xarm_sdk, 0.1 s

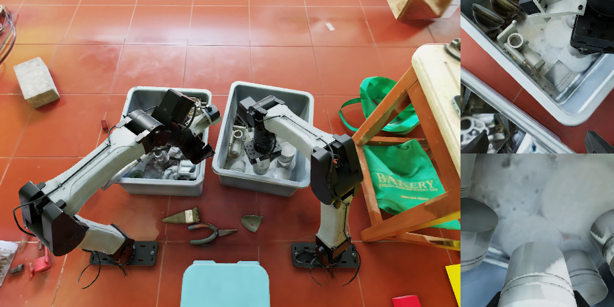R 280 -118 94, -13 -6 -99, 33 -95 1, 54. L 280 64 215, 31 -47 -83, -83 -56 0, 82. Camera -121 -12 903, 47 0 -88, 1 -100 1
right.set_servo_cartesian([280.4, -118.4, 93.6, 179.1, 7.9, 18.9])
right.set_gripper_position(487)
left.set_servo_cartesian([279.7, 63.7, 215.3, 179.7, -34.4, -56.0])
left.set_gripper_position(735)

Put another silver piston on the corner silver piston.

right.set_servo_cartesian([262.6, -151.1, 174.2, 180.3, 7.0, 6.1])
right.set_gripper_position(119)
left.set_servo_cartesian([279.6, 63.7, 215.4, 179.7, -34.3, -55.9])
left.set_gripper_position(737)
